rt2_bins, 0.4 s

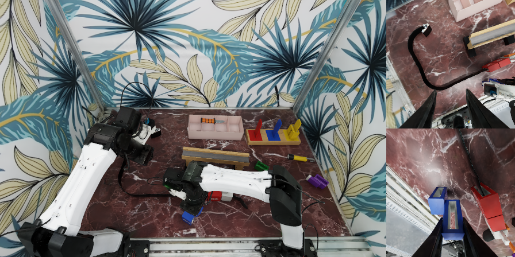R 132 38 87, -5 -3 -100, 86 -51 -3, 30. L 268 221 246, 36 -16 -92, -43 -90 -1, 52. Camera -116 55 865, 63 -1 -77, -1 -100 1

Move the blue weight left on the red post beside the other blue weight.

0 128 129 120 130 127 128 255 128 128 128 128 128 128 113
